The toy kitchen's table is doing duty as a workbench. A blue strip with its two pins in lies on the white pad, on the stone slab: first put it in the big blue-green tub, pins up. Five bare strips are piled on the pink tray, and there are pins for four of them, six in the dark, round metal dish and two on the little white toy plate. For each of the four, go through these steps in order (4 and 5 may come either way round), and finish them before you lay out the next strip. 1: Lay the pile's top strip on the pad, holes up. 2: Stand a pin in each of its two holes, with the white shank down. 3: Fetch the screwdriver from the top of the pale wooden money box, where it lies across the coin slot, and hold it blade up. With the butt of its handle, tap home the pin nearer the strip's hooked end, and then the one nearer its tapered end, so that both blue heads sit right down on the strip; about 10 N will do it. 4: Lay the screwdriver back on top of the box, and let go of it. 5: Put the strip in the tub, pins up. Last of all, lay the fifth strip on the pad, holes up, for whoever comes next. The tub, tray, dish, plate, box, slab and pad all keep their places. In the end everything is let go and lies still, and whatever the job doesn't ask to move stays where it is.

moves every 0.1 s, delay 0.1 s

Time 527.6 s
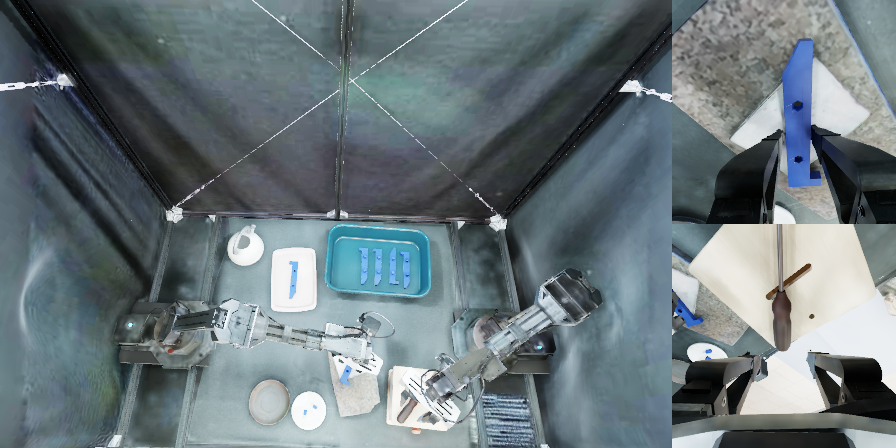C564 R556775251477594474425500567045 L520808286499600501589502455019

L501496500
L501496499
L501496500
L501496500
L501496500
L501497500
L501497500
L501498500
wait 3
L501502500
L501504500
L500504500
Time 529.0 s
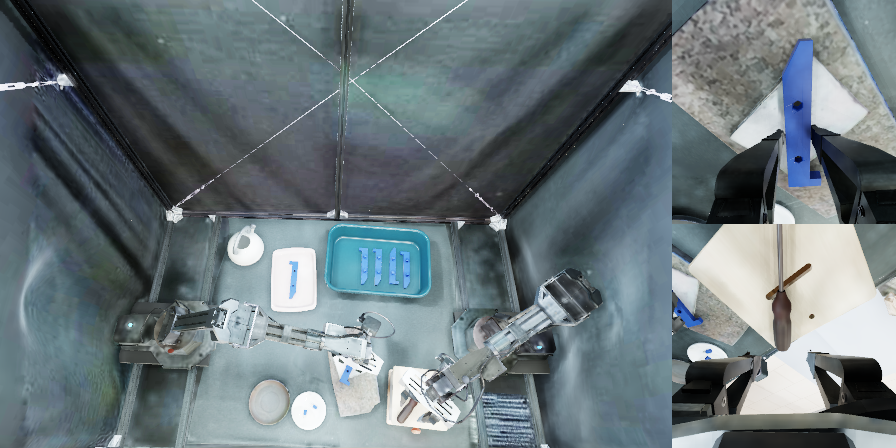C564 R556775251477594474425500567045 L520807286499600501589501455019

L500504500
L499504500500500501514
L499504500500500501514
L498504501500500501511
L499504500
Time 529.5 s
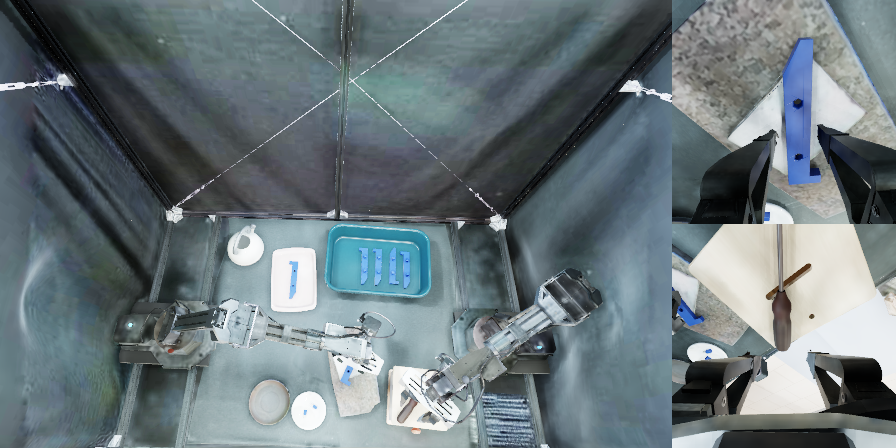C564 R556775251477594474425500567045 L520807286500600501589500455032

L499504500
L499504500
L499504501
L499496501
L499489501
L499483500
L501478500
L491480489497498499500
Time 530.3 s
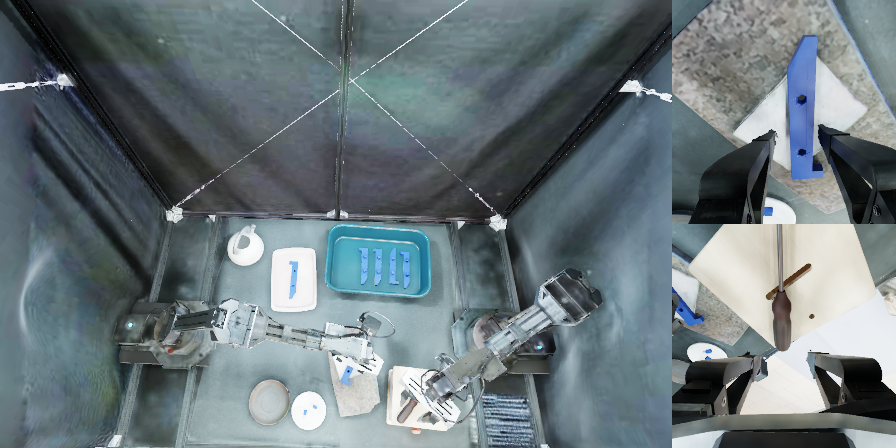C564 R556775251477594474425500567045 L519805286498600501589503455032

L480482478494495500500
L475487474493494501500
L472492471493494502500
L470494471492493502500
L471495473493494502500
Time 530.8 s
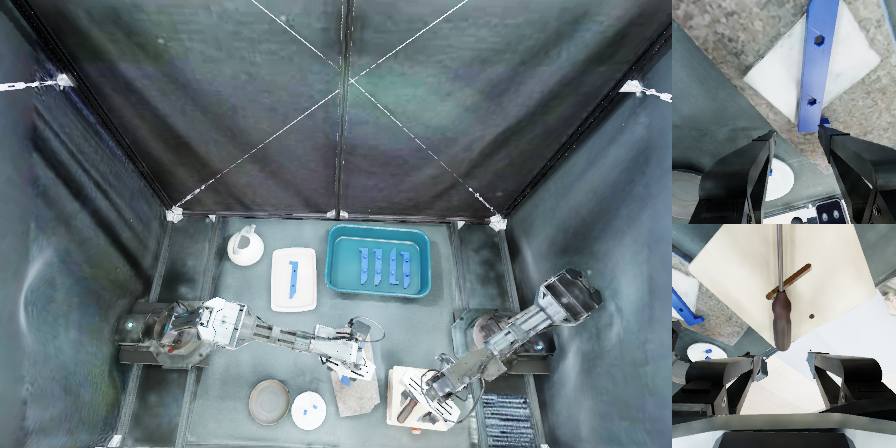C564 R556775251477594474425500567045 L510800276497600491593500464032

L471497472492494502486
L469500471492493502486
L470501473493493502492
L470506474493493503500
L471511474492493503500
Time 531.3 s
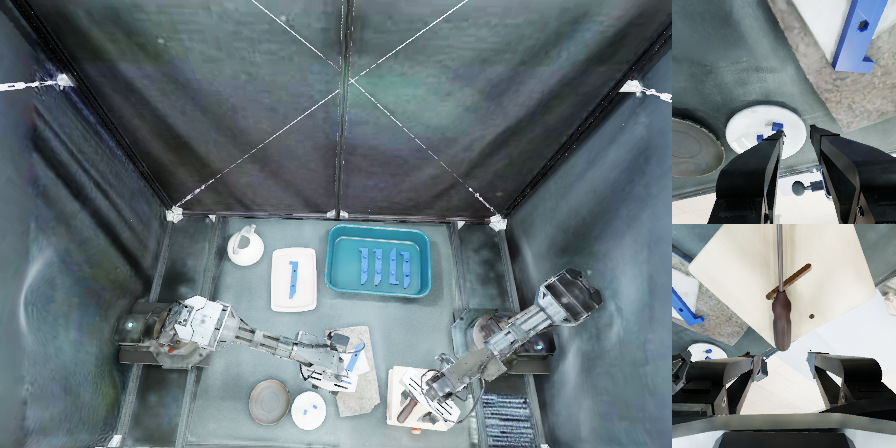C564 R556775251477594474425500567045 L499800264496598480597498474018

L473513477493494503500
L481509484495496502500
L485509488496496502500
L486510489496496502500
L486511489496496502500
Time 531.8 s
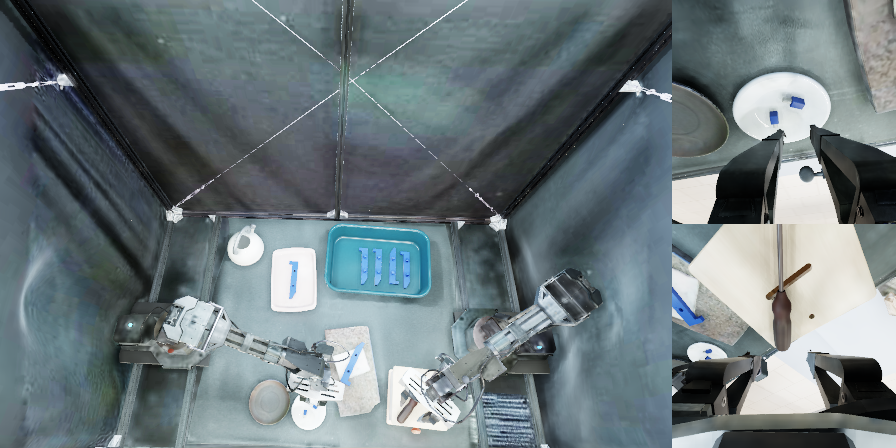C564 R556775251477594474425500567045 L492804257496596472598498481018

L487509490497497502500
L488508492498498502500
L490507494498498502500
L490507494498498502500
L491507494498498502500
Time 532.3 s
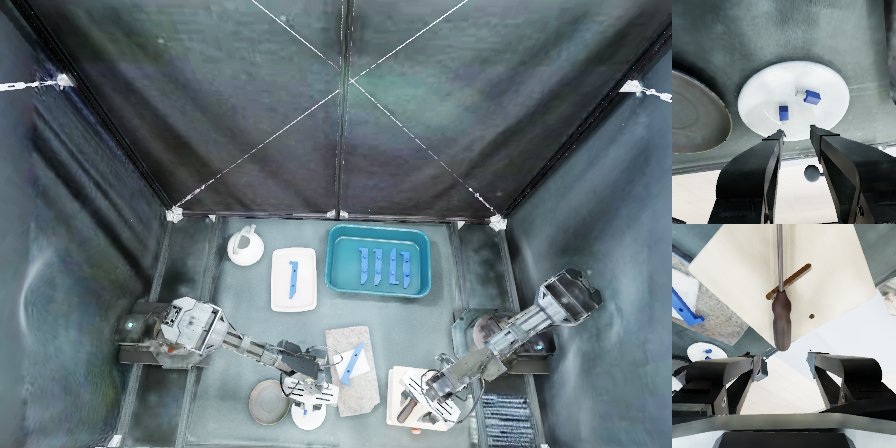C564 R556775251477594474425500567045 L488807253496595468599499485018

L490506494
L491505496
L493504497
L495503499
L495502499
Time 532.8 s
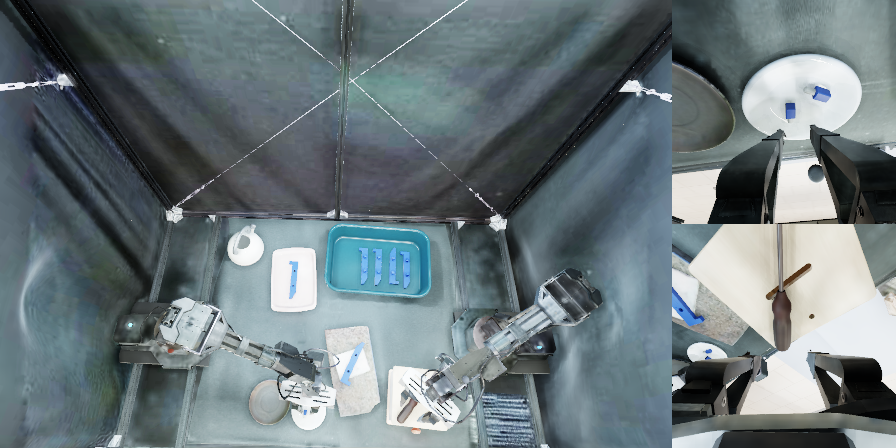C564 R556775251477594474425500567045 L487808252496594467599499486018

L495502499
L495503500
L497502500
L497502500
L499500500
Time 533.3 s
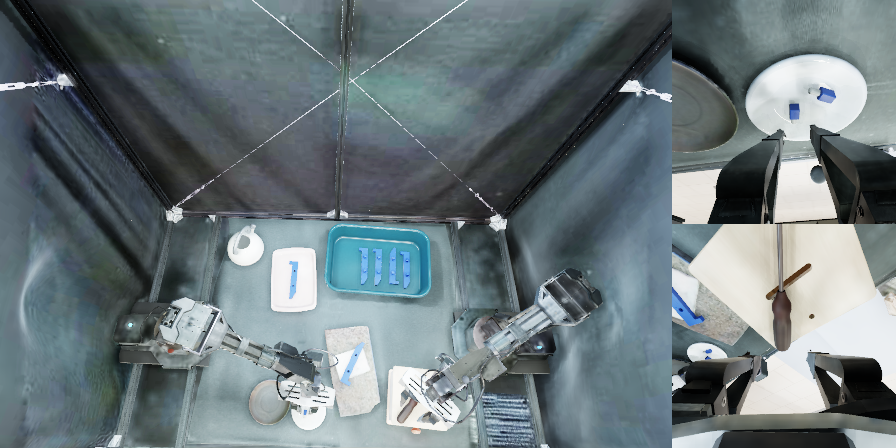C564 R556775251477594474425500567045 L486809252495594467599500486018

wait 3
L500504499
L500507498499501501500
L500507499
L500510500
L500513501
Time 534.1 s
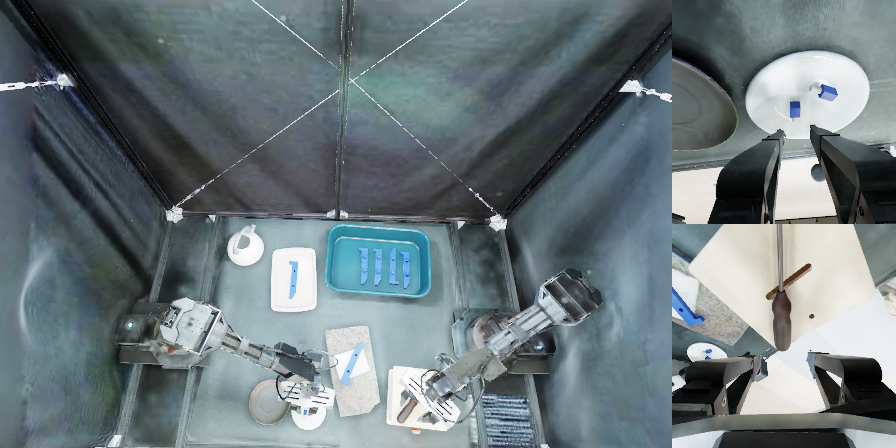C564 R556775251477594474425500567045 L486809251495594466599500486018

L500512501
L500513502
L499514502
L498514502
L498511502
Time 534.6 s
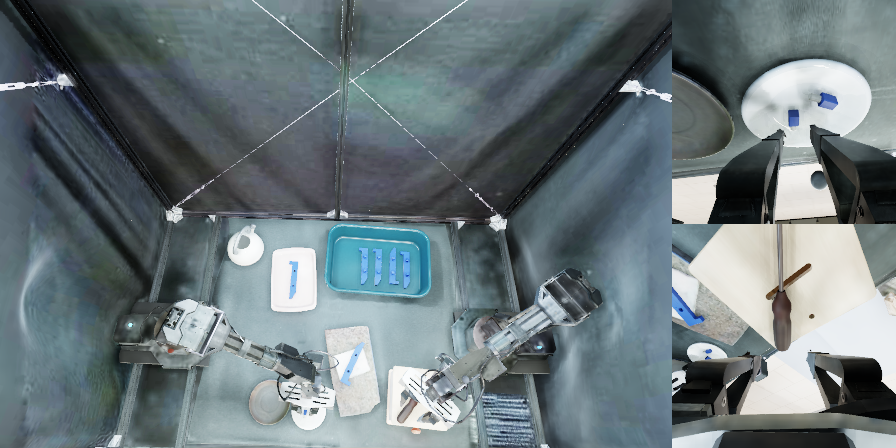C564 R556775251477594474425500567045 L486812251496594466599499486018

L498509502
L499508502
L498508502
L498507502
L499505502
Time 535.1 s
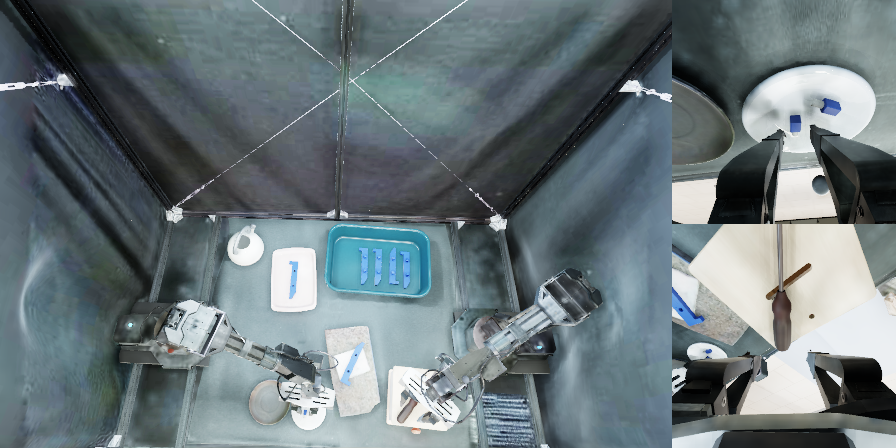C564 R556775251477594474425500567045 L486813251495594466599500485018

L500504501
hold
hold
hold
hold
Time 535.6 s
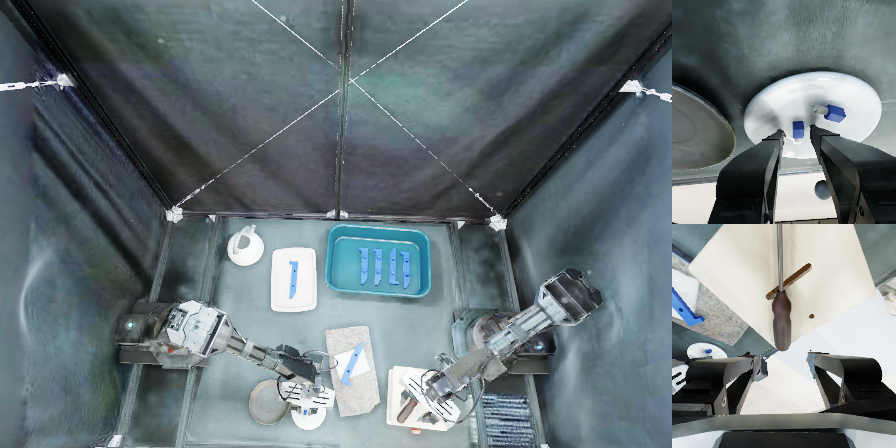C564 R556775251477594474425500567045 L486814251494594467599501485018

L500499501500500499495
L501499500500500499495
L500500500500500500492
L500499500500500500493
L500499500500500500495
L501499500500500500495
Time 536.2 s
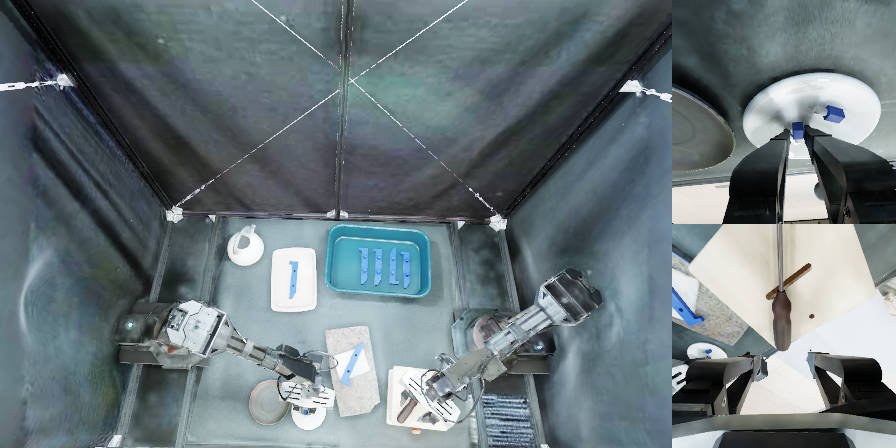C564 R556775251477594474425500567045 L486814251495594467599500485008

L500499500500500500495
L500499499500500500495
L501494500500500500505
L501489500
L502485500
L504480499
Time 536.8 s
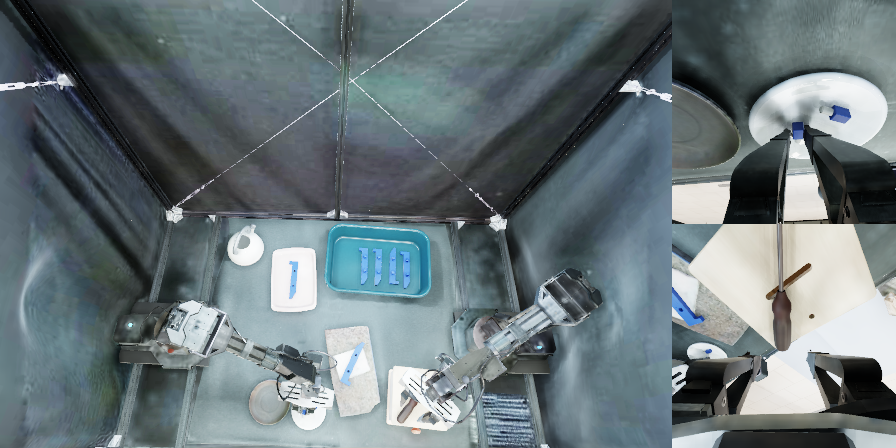C564 R556775251477594474425500567045 L485813251492594467599503485008

L509479504500503490500
L513480508501507482500
L514482511502510478500
L513484512503510479500
L513486512504511479500
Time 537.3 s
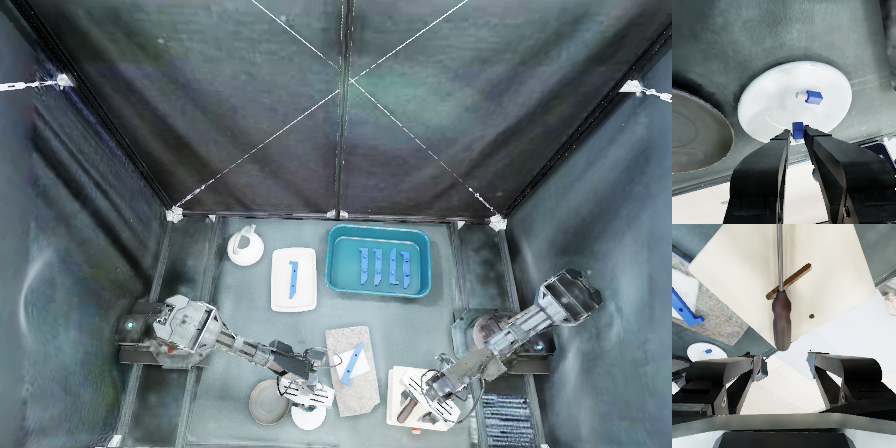C564 R556775251477594474425500567045 L489807254509595469595482475008

L513486513504511479500
L512487513505511479500
L513487514505511479500
L514488514507511479500
L513489514507511480500
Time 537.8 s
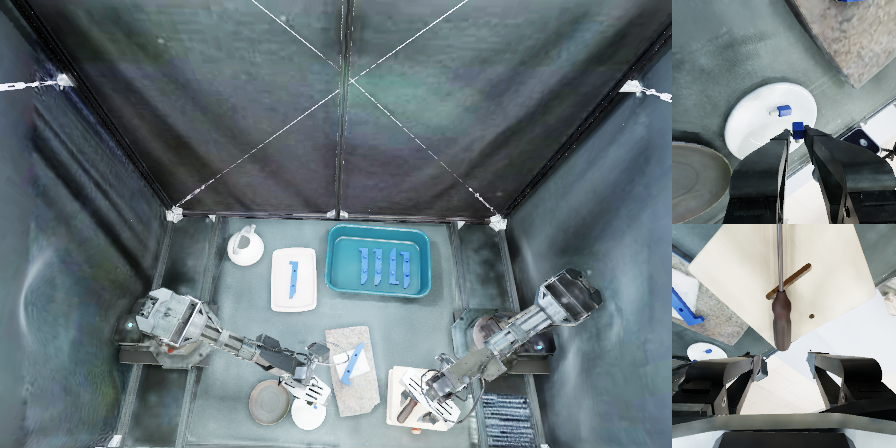C564 R556775251477594474425500567045 L494803259532590472580458457008

L514489515508511480500
L515489516509511480500
L516490518510510480500
L517491518510510480500
L517492518511510480500
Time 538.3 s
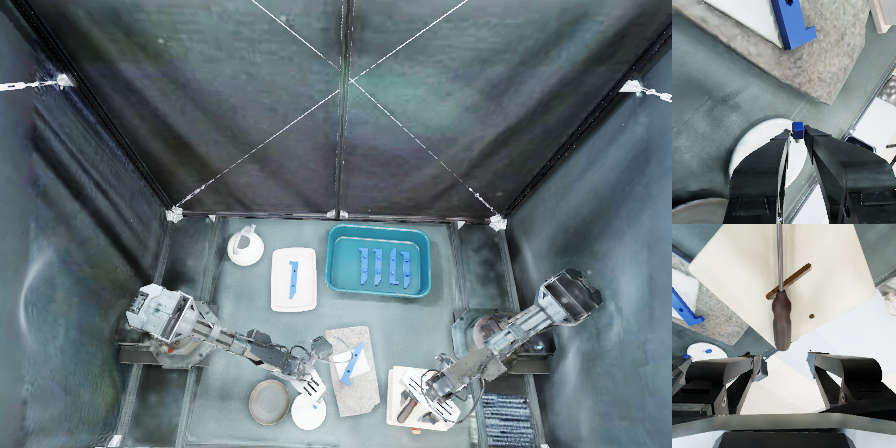C564 R556775251477594474425500567045 L500800266553582477557446438008

L517493519512510481500
L517493518513510482500
L517494519513510482500
L517496519514510482500
L517498518515510483500
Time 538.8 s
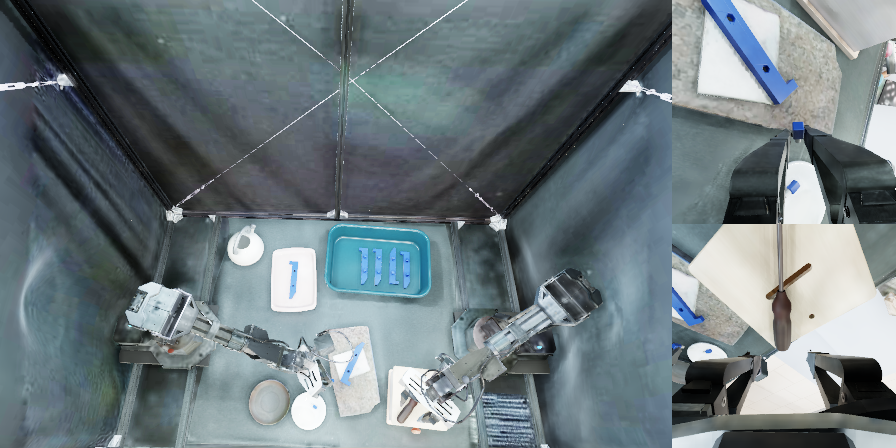C564 R556775251477594474425500567045 L507798273570569482532447421008

L516502519516509484500
L515504519516508485500
L515505519515508486500
L516504519516508485500
L515505519517508485500
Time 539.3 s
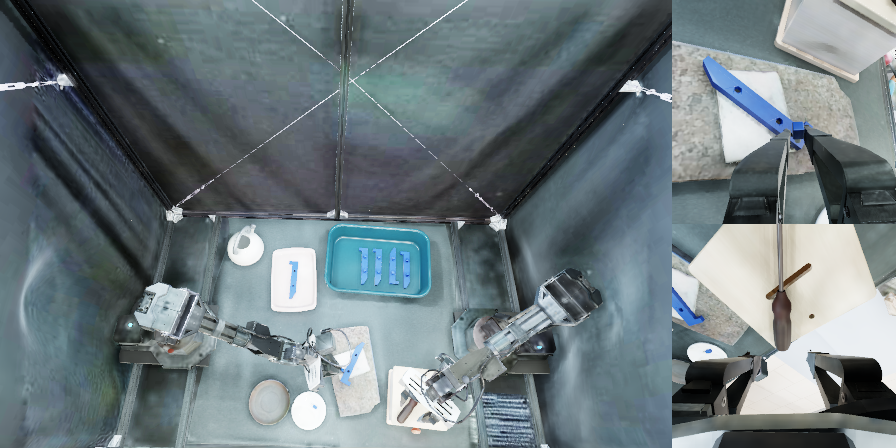C564 R556775251477594474425500567045 L515798281582555486509464407008

L515505518517508486500
L513505517516507487500
L512504515514505489500
L510504512512504490500
L506504508507502494500
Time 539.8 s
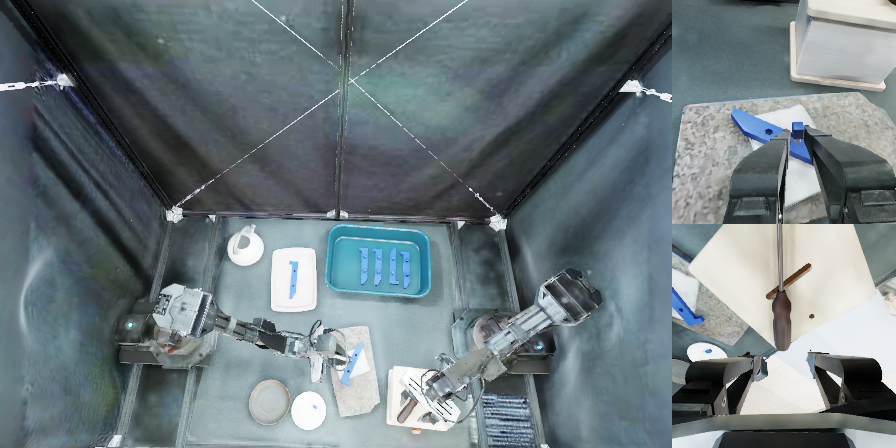C564 R556775251477594474425500567045 L521799288590542489495487401008

L505502507505502495500
L505502507506502495500
L506502508507502495500
L506502508507502494500
L507501508507502494500
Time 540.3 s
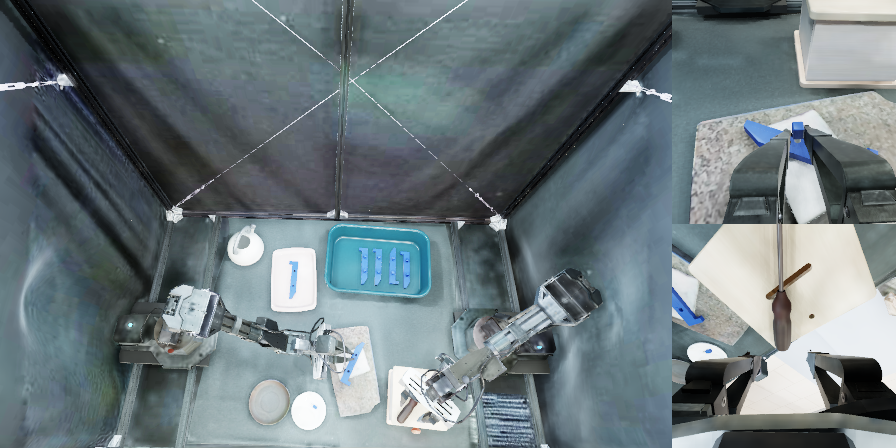C564 R556775251477594474425500567045 L522799290592537490491496400008

L506501507505502495500
L504500504502501497500
L504499503
L503499501
L503498501
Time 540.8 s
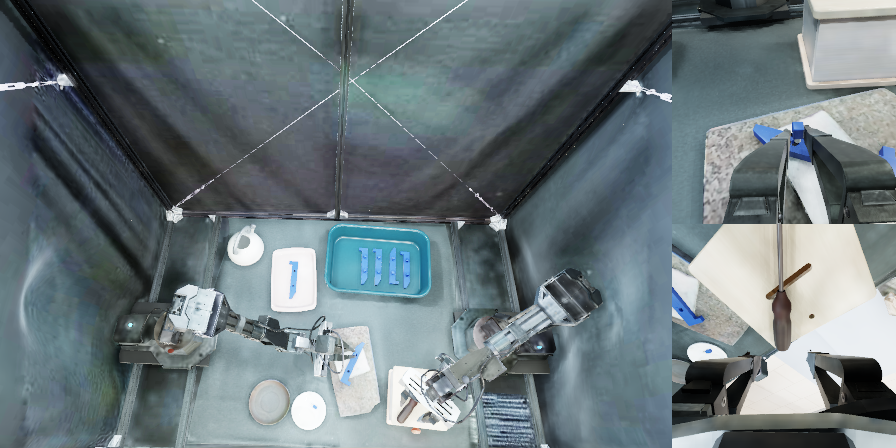C564 R556775251477594474425500567045 L523800291593535490489501401008

L503497501
L503498501
L503499501
L502499500
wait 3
L501502500
L501505501
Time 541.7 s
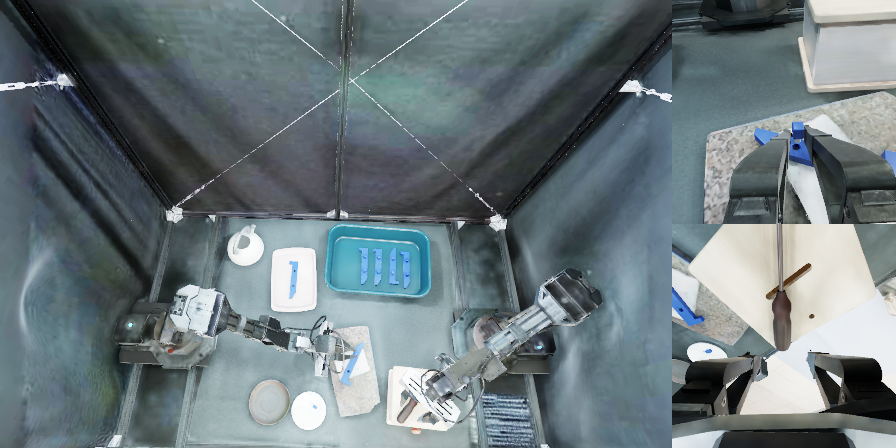C564 R556775251477594474425500567045 L524800292594534490489501401008

L501506501
L501504501
hold
hold
hold
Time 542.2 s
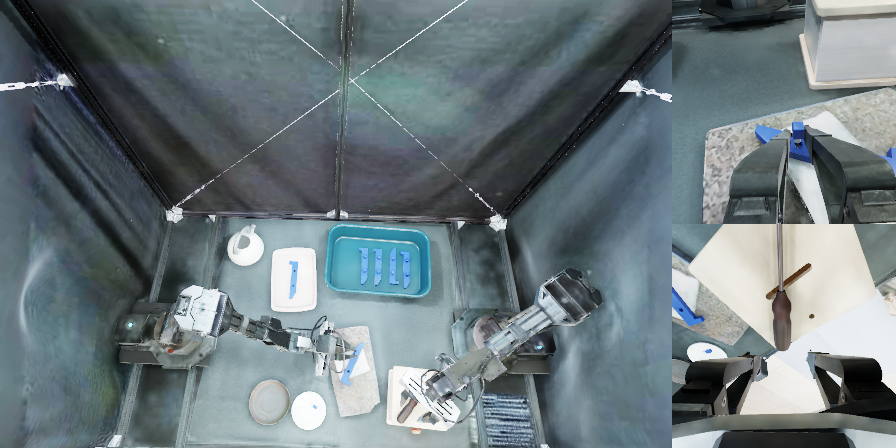C564 R556775251477594474425500567046 L524802292594533490489501401008

hold
L499502499
L499503498
L499504498
L499504498
L499505498
L499504498
L499504498
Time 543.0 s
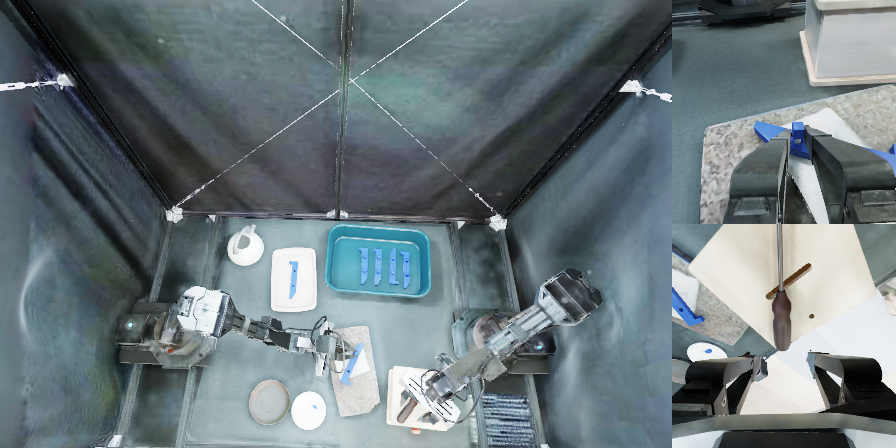C564 R556775251477594474425500567046 L524803292594533490490501401008

L499504498
L499503498
L499503498
L499501498
L499501498
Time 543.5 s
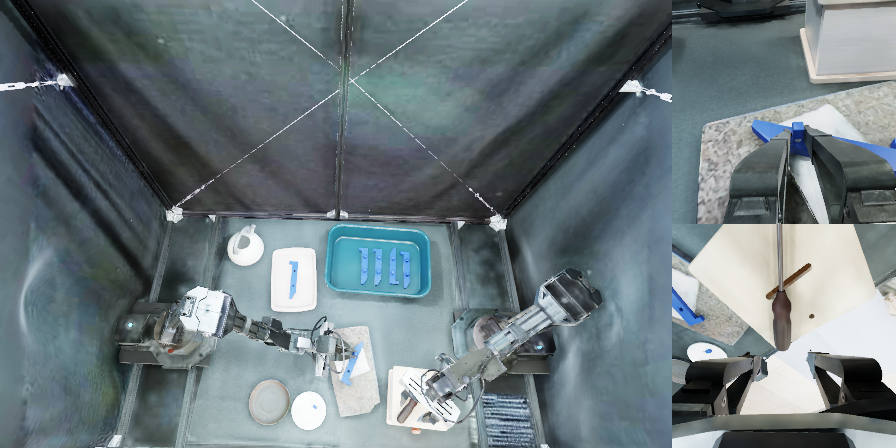C564 R556775251477594474425500567046 L524804292594533491490501401008

L499501498
L499500498
L499501498
L499501497
L499500498
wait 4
L500500499501500500514
L500500500501500500511
L500500500500500500506
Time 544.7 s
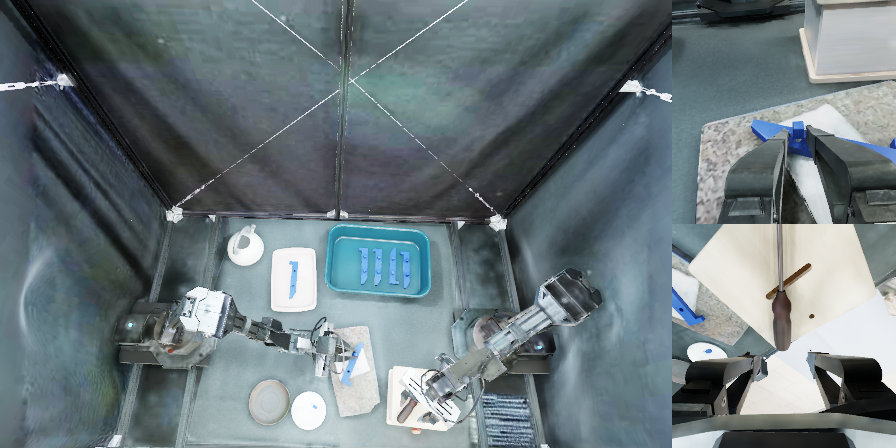C564 R556775251477594474425500567046 L524804292594533491489502401018

hold
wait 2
L491492502
L481483503
L479482495502502507500
L482485486503504514500
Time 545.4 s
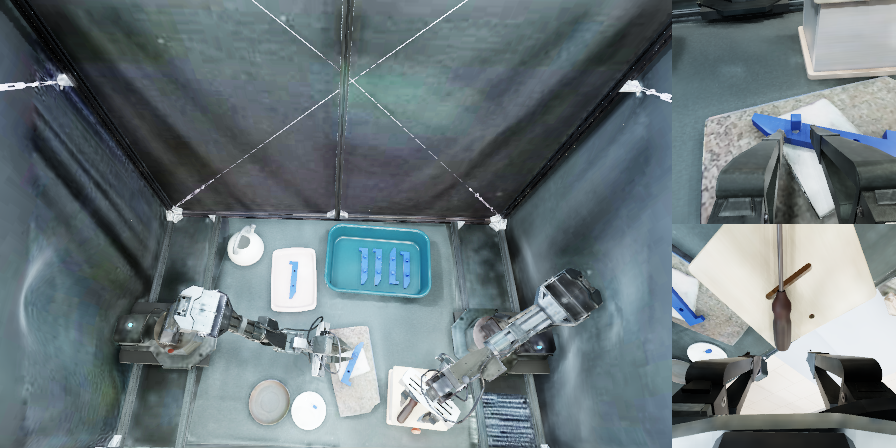C564 R556775251477594474425500567046 L520801292593536490489502401018

L483491479505506518500
L484493477506507519500
L487491478506507518500
L489489478505507518500
L489490478505507518500
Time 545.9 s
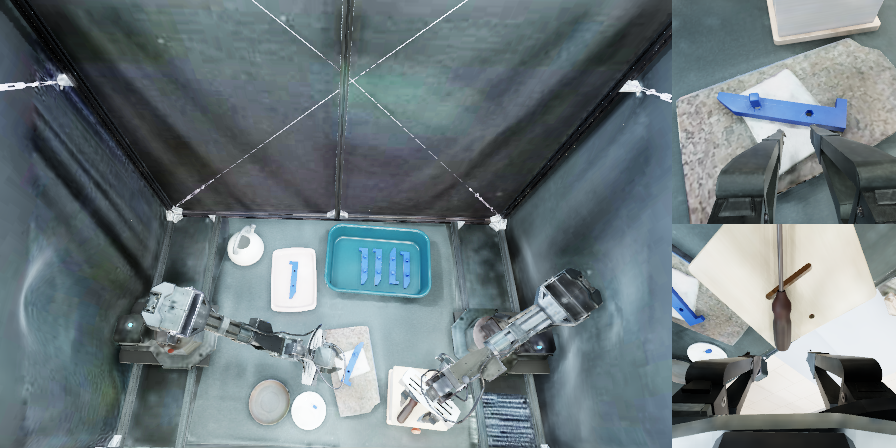C564 R556775251477594474425500567046 L512801282576564486478504403018

L489490478506507518500
L489491478507507518500
L490491479508508517500
L490491480508507517500
L490495481508507518500
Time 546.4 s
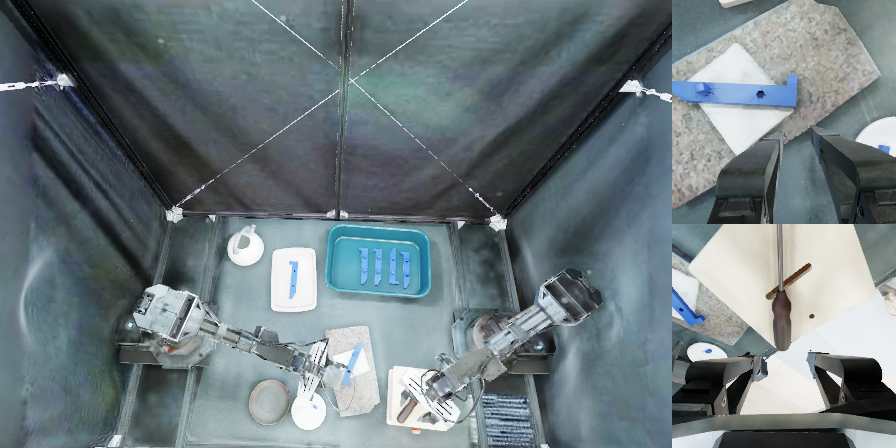C564 R556775251477594474425500567046 L507800273552584486466505406018

L489500481508507519500
L490502482508507519500
L490504484508506519500
L491504484509506518500
L491505486509506519500
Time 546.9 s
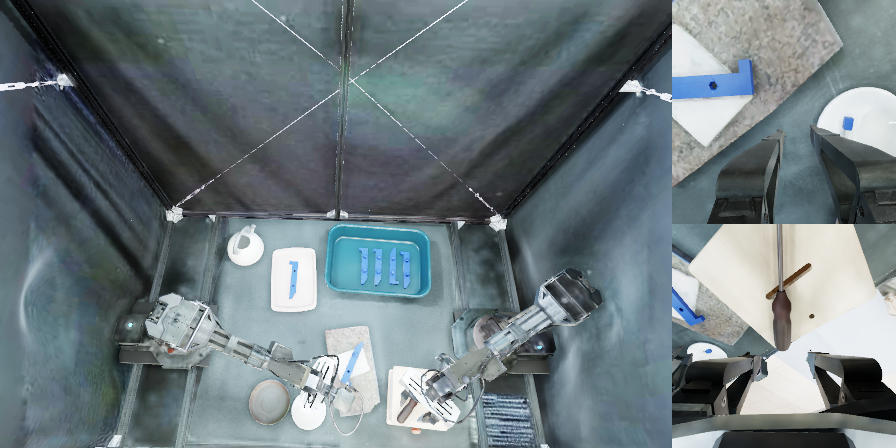C564 R556775251477594474425500567046 L501802266523597494456505410018

L492505485509506519500
L492504486509505519500
L492505486509505518500
L493505488509505517500
L494504489508504515500
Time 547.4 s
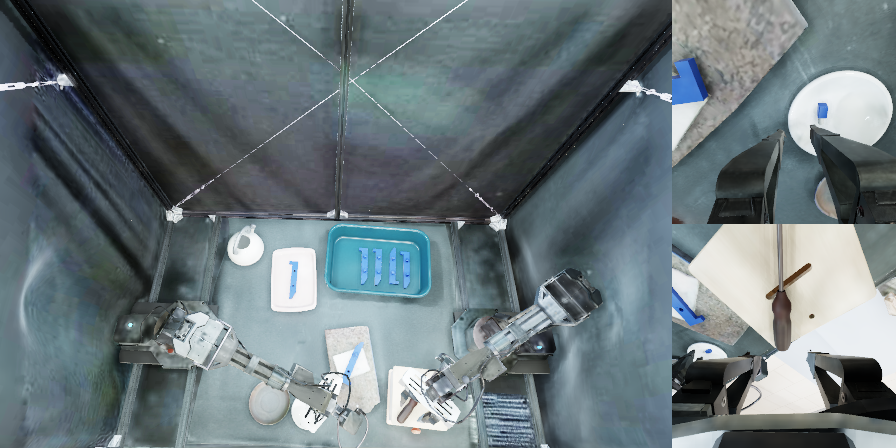C564 R556775251477594474425500567046 L497806260493600506448502415018

L495502491506503512500
L498499495504502506500
L499498496503502505500
L499499495503502506500
L498499494504503507500
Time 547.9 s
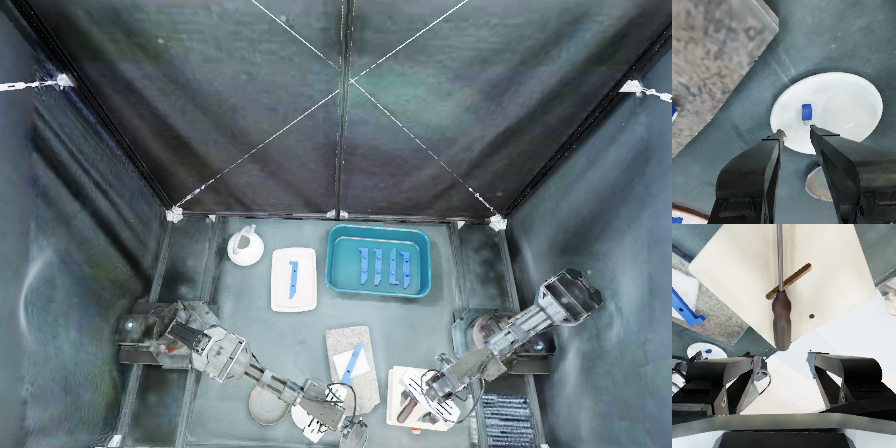C564 R556775251477594474425500567046 L496809257480597514445500417018

L497500494504503508500
L498499494504503506500
L499496496502501503500
L501495498
L502494499
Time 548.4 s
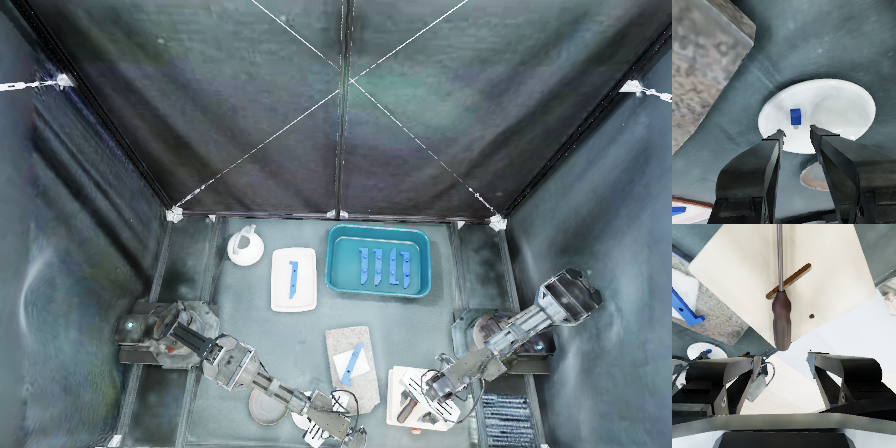C564 R556775251477594474425500567046 L494810256472594519443499418018

L501494499
L502494499
L502494499
L501496500
L500497500
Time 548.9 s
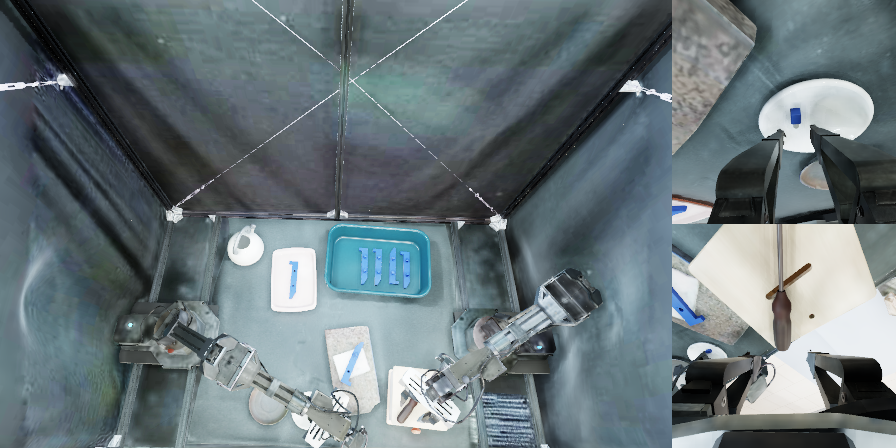C564 R556775251477594474425500567046 L495810255472594519443499418018

L501497500
L500497500
L501497500
L500497499
L501498500
L501498500
hold
L500498499
hold
L501498500
L501498500
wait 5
L499503502
L498506502500498500500
L497508502
L496511502
L497510503
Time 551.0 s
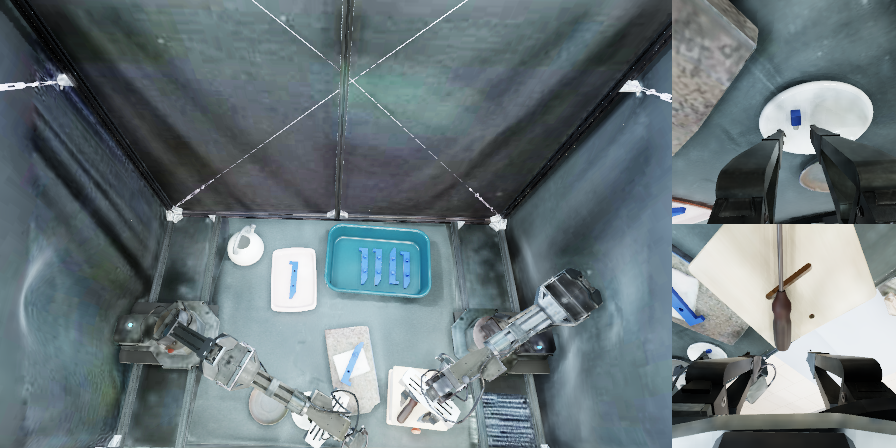C564 R556775251477594474425500567046 L495810255473595518443500418018

L497511503
L497513503
L496512503
L495511504502499503500
L495511503502499503495
